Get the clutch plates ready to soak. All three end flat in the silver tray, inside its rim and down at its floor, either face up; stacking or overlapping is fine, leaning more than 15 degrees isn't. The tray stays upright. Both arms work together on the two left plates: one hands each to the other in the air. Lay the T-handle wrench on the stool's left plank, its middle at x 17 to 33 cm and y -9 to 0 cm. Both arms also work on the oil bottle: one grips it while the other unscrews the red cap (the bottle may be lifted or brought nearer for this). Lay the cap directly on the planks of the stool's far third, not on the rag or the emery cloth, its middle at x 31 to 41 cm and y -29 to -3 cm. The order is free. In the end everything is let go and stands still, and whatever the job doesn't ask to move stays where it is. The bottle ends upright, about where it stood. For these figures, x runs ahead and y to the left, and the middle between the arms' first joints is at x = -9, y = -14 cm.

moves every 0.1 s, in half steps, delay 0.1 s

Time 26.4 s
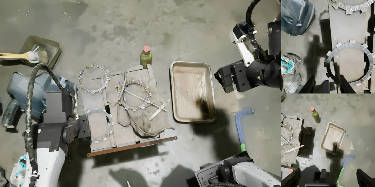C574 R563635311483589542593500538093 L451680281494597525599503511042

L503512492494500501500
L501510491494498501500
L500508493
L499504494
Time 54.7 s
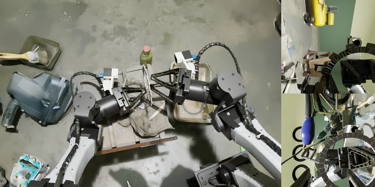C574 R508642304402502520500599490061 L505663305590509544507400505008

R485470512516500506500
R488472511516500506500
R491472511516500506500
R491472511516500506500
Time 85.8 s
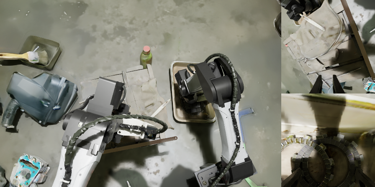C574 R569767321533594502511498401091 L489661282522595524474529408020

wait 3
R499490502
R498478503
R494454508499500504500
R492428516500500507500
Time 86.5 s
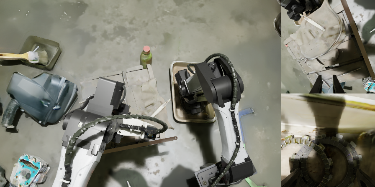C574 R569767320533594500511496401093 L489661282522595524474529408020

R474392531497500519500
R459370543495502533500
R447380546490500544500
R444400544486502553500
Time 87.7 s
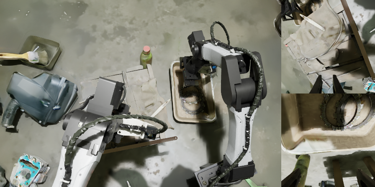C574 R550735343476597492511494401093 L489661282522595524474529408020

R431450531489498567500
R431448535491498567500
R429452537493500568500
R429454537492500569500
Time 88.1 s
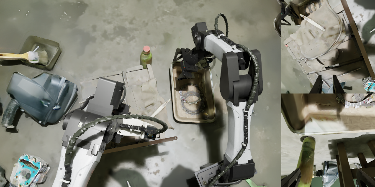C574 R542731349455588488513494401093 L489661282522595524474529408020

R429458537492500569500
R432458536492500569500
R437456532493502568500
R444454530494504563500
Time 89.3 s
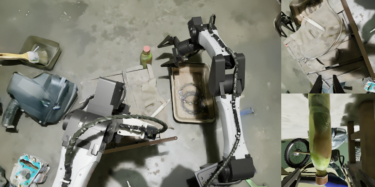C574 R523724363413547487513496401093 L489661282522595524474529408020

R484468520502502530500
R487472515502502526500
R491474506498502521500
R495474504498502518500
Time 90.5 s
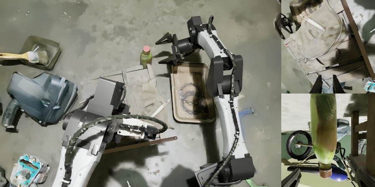C574 R520721365407535488512497401093 L489661282522595524474529408020

hold
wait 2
R487500501
R473500501
R451506501
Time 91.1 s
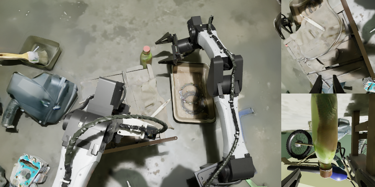C574 R520721365407535488512497401093 L489661282522595524474529408020

R432500505
R424496509507500500500
R426492517510500499500
R446492524512502501500
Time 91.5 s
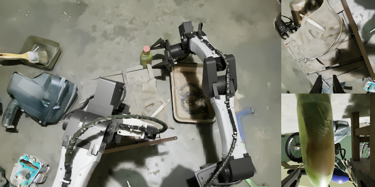C574 R513728362407534486512493401093 L489661282522595524474529408020

R462498528512504501500
R474510524508504498500
R482522517507504497500
R486524510
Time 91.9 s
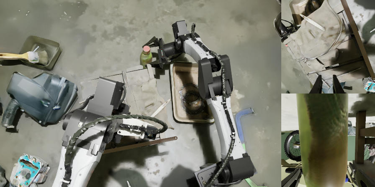C574 R506728364407533487512497401093 L489661282522595524474529408020

R485534504
R487540501
R490544501499502494500
R492538502499502494500
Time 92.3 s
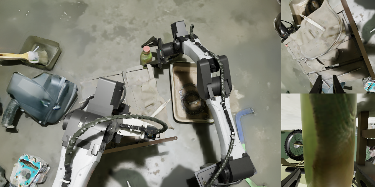C574 R504729365406533488512498401093 L489661282522595524474529408020

R492532504
R492528504
R492530504
R491530503
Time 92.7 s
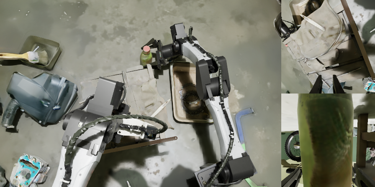C574 R504732365406533488512497401093 L489661282522595524474529408020

R492526502
R492522502
R493518503
R493518503
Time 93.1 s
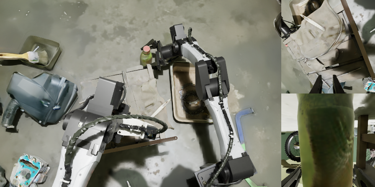C574 R504734365406533488512497401093 L489661282522595524474529408020

R493518503
R494516501
R497512501
R499504502
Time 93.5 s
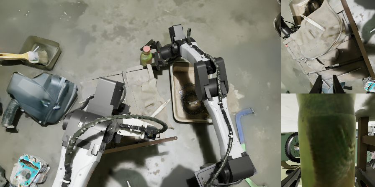C574 R503736365407535488512497401093 L489661282522595524474529408020

hold
hold
hold
hold
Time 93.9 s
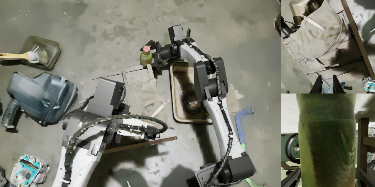C574 R503736365407535489511497401093 L489661282522595524474529408020

hold
R502498501500500500460 L506500502501500498540
R502498501500500500460 L511500502503502499540
R502498501500500500460 L518500505503506499521
R500500500500500500460 L523500506503506502500
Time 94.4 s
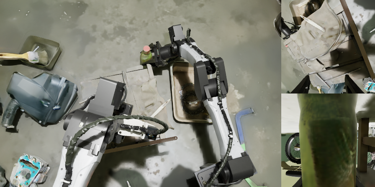C574 R503736365407535489511498401056 L490661282522595524473529408060

R500500500500500500460 L528500509506508502500
R502500501500500500460 L532498514506510502500
R502500501500500500460 L535498519509510501500
L539498524509512501500
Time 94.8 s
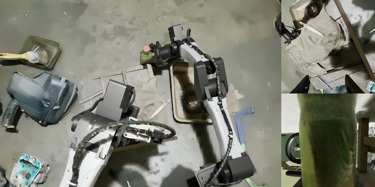C574 R503736365407535489511497401056 L494661281523594524468530410060

R500488500 L544504525509512501500
R500478500 L545506526508514503500
R500450500 L544506525508514503500
R500422500 L544504525511514502500
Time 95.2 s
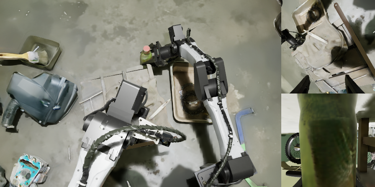C574 R503736365407535489511497401056 L500660282523594525462533414060

R506394499 L539504524511512502500
R508366506 L536504522509510501500
R510338514507498507490 L532504524507508500500
R502348518512498511490 L523506523506506502500
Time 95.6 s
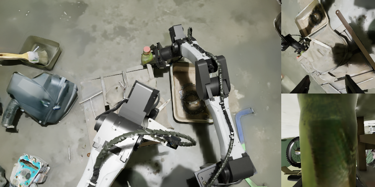C574 R504733362409539487510490401056 L506660282524593526456535417060

R500370517514498512490 L517506521504504501500
R518376509512496511490 L523506520504506501500
R534374499509496511490 L530504520507508500500
R539372495508496510490 L534504521507508500500
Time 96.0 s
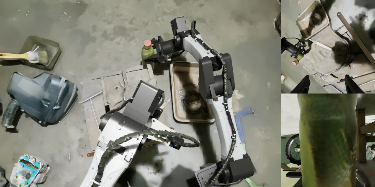C574 R505723363409539487511493401056 L508660283524593527453536419060

R552364491512496511490 L540506520507510500500
R558364481517492511490 L543506522509512501500
R567382465515490510490 L546506521509514501500
R572400454513490509490 L549506521508514503500
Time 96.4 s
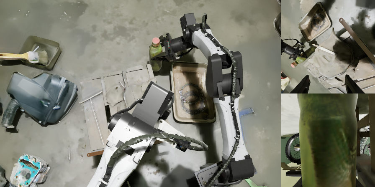C574 R514715362410540487512494401056 L513660283525593528448537423060

R571418441509490508490 L549506521509514501500
R568424435510488507490 L549506521509514501500
R561424430511486505490 L545510518508514503500
R555424429515486503490 L549508521508514503500
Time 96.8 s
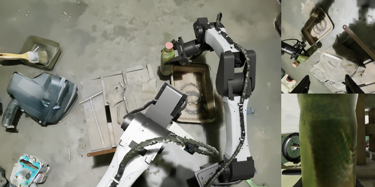C574 R526712354410541483516495401056 L520660283526592529442539428060

R551424424515486503490 L549508521509514504500
R548426421516486501490 L548510518509516504500
R545432419514486500490 L548510518508516503500
R541440417514486500490 L547512520508516503500
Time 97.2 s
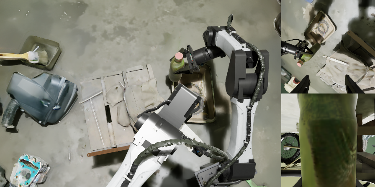C574 R535710343413544479523499403056 L527660283527592529436540434060

R536446414513486499490 L549514521507516504500
R535448412512486496490 L547516520507518507500
R531452410512486496490 L547518520507518507500
R529454414515488496490 L544524517503520509500
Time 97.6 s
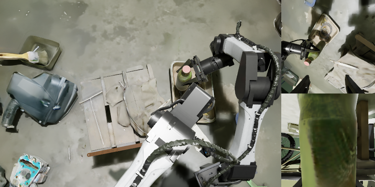C574 R542709329416548474530501405056 L534660285529591530430541442060

R526460414515488496490 L540528515502520511500
R526466414515488496490 L540530515502520511500
R522470414513488495490 L537534510499518512500
R521472411513488495490 L535534509499518512500
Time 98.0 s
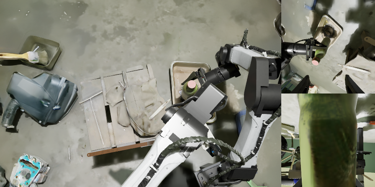C574 R546708315420552471536504407056 L540662286529591530423540450060

R518474413512488493490 L530534508499516512500
R515476421511490495490 L522536507498514511500
R511478437509492497490 L516534506496510509500
R507478447508494498490 L513532506496508509500
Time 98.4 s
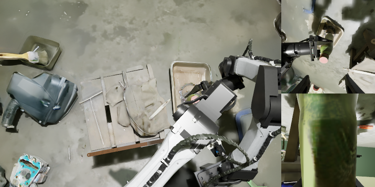C574 R549708303424557469542506410056 L545664287528592528418538457060

R505478453506494499490 L513530506496506509500
R503476456506496499490 L511530505497506508500
R503476459 L509532504496504507500
R501476462502498501490 L507532504496504507500
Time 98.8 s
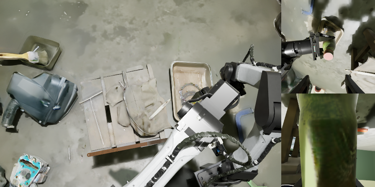C574 R550708297427561468546509411056 L547666287526593527416536459060

R501476467 L508532506496502507500
R501476467499498502490 L508532506494502508500
R500476468 L507532504496502507500
R499474473 L505532503494502508500
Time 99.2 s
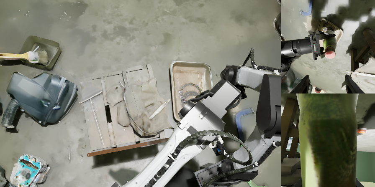C574 R551709294428562468547509412056 L548667288525593526415534460060

R498474477 L502534504494502508500
R496474481 L504534505494502508500
R496474481 L502532504496500507500
R496474481 L502528501495500504500
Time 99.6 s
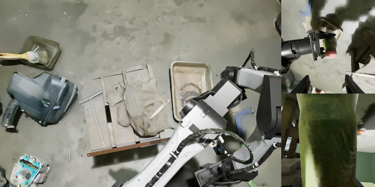C574 R551709293429562468548509412056 L548668288524594525414533460060

R496472481 L502524501
R497474483 L502524501
R497482486 L502524501
R496490488495502504490 L502522501
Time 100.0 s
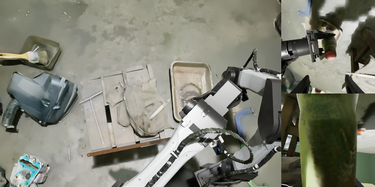C574 R551706292429563469548510413056 L548668288524594525414532460060

R496494492 L502520501
R497496498 L502516501
R496496502 L502506501
R497498505
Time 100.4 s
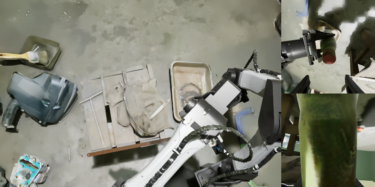C574 R551706291428561467547509412056 L548672288522595523414530459060

R498498503
hold
hold
hold
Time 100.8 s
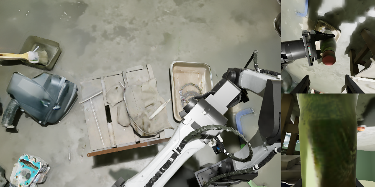C574 R550705291427561468547509412056 L548672288522595523414530459060

hold
hold
hold
hold
hold
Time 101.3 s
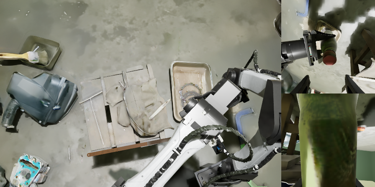C574 R550705291427561468547509412056 L548671288523595523414531459060

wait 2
L504514498
L507528497
L508538498
L510532499
L517516504505500496500
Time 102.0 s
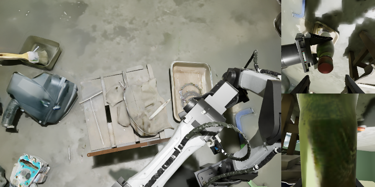C574 R550705291427561468547510412056 L548677288521596521413528459060

L515510503505500496500
L513506502505500496500
L509512501
L506514502
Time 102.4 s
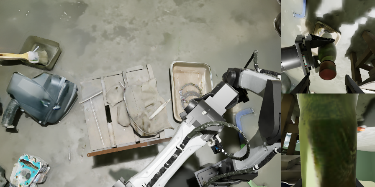C574 R550705291427561468547510412056 L550679289522595522413529459060

L508514503
L508512503
L506508502
L504508498
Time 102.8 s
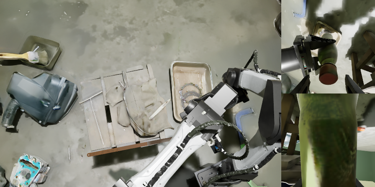C574 R550705291427561468547510412056 L550681289522595523414530460060

L502508497
L502508497
L502506497
L501504498
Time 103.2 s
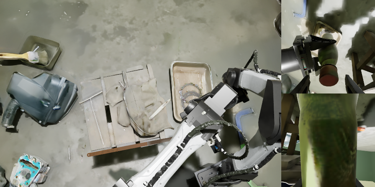C574 R550705291427561468547510412056 L551681289523595523413530460060

hold
hold
L499494502
L499494502
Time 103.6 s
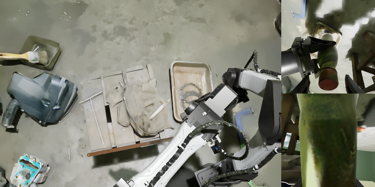C574 R550705291427561468547510412056 L551683289522595522413530460060

L497494501
L497494501
L497494501
L498494499
L498496499
L498496499
L500494500
L500492500
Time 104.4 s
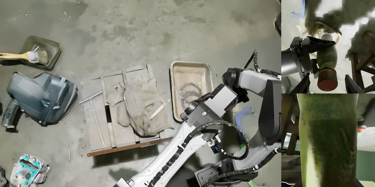C574 R550705291427561468547510412055 L551683289522595522414529459060

L502492501
L502492501
L502492501
L502492501
L502492501
L502492501
L502492501
L502494501
L500496500501500498460
L500498500500500500460
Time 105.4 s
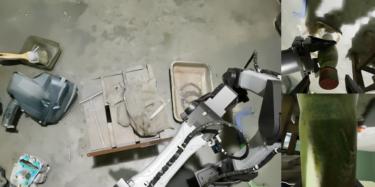C574 R550705291427561468547510412055 L551682289522595523414530459051

L498498499500500500460
L503498499501500498471
L501498498501500498471
L501498498501500498471
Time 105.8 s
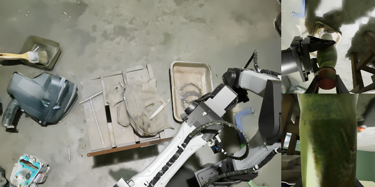C574 R550705291427561468546510412055 L551682289522595523414529459029

L503498499
L500498500
hold
hold
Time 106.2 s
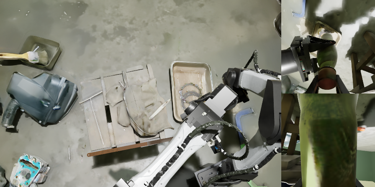C574 R550705291427561468546510412055 L551682289522595523414530459029

L503498499489456488490
L501498498478412478490
L500498500471374468490
L502498501465356462490
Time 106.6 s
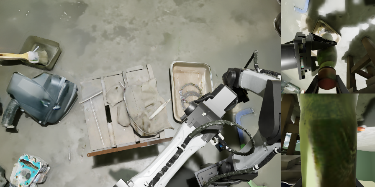C574 R551705291427561468547510412055 L551682289522595523426532441029

L502498501464346461490
L502498501462342460490
L502498501462340460490
L502498501460338459490
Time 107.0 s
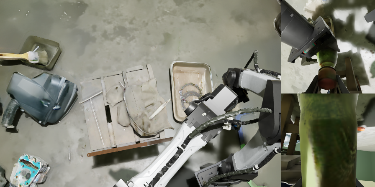C574 R551705291427561468547509412055 L551682289521595524490527404030

L502498501460338459490
L502500501460338459490
L503502502460338459490
L503504502460338459490
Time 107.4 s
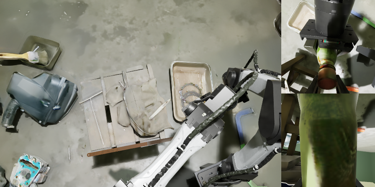C574 R551706291428561469547510412055 L550681288520595524564506424030

L502506504460338459490
L502506504460338459490
L502506504471382471490
L502506504483426482490
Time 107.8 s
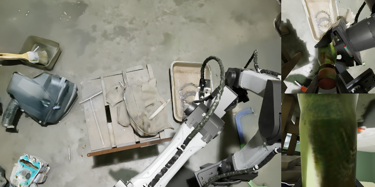C574 R551706291428562469547510412055 L551681289520595523598482490030

L500494500491462492490
L497484498495482497490
L493468493497492498490
L489454491
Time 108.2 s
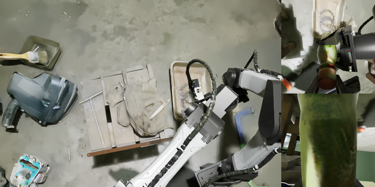C574 R551705291428561468547509412055 L550680288520595523596477514030

L490462493
L492476497
L492496497
L491508499498498506490
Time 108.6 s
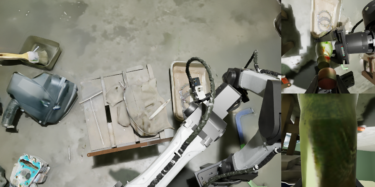C574 R551705291427561468546509412055 L551674287522595523595474514030

L493510500498498506490
L493512500498500506490
L493510503
L495510504
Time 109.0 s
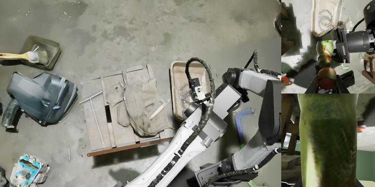C574 R551705291427561468546509412055 L550674286522595522596475515030

L497510505
L497514505
L498516503
L499514504
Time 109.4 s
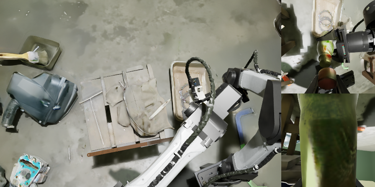C574 R551705291427561468546509412055 L550673287521595523596475515030

L499514504
L501514503
L499512502
L500506500
